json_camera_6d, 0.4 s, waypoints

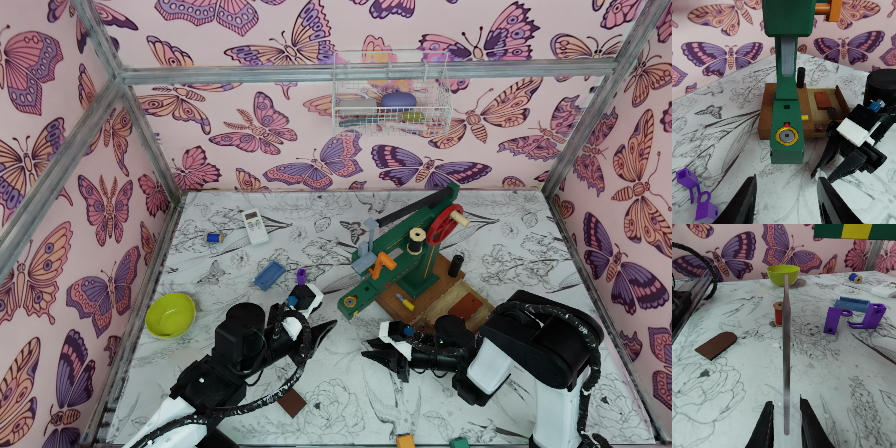R 68 267 832, -96 0 30, 20 -75 63, 17. L -24 171 726, 73 -27 63, 64 59 -49, 44. Camera 880, -2 -64 -77
{"right": {"position": [0.068, 0.267, 0.832], "rotation": [-0.220, -0.659, -0.719, 0.197, -0.753, 0.628], "gripper": 0.017}, "left": {"position": [-0.024, 0.171, 0.726], "rotation": [0.236, -0.761, -0.604, 0.639, 0.590, -0.494], "gripper": 0.044}}

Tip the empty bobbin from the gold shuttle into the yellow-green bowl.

{"right": {"position": [0.061, 0.248, 0.847], "rotation": [-0.179, -0.650, -0.738, 0.210, -0.758, 0.617], "gripper": 0.002}, "left": {"position": [-0.024, 0.171, 0.726], "rotation": [0.236, -0.762, -0.603, 0.639, 0.590, -0.494], "gripper": 0.043}}
